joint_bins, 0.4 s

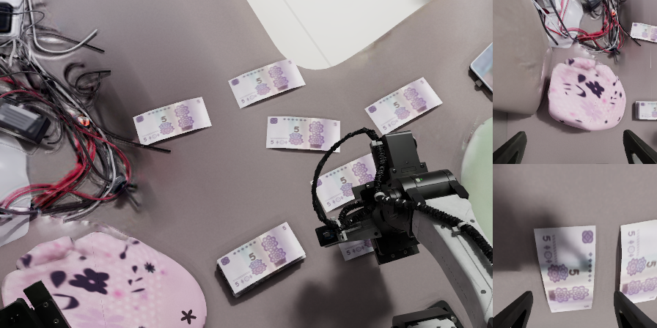R joints -19 73 40 -52 -2 -96, 190 -259 46, 9 0 -100, 97 -23 8, 80. L joints 13 78 99 -83 7 10, 283 245 305, 48 -2 -88, 1 -100 2, 94. Camera 113 32 950, 29 -17 -94, -50 -87 0

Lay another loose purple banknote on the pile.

128 131 125 133 128 128 218 128 128 128 128 128 128 255
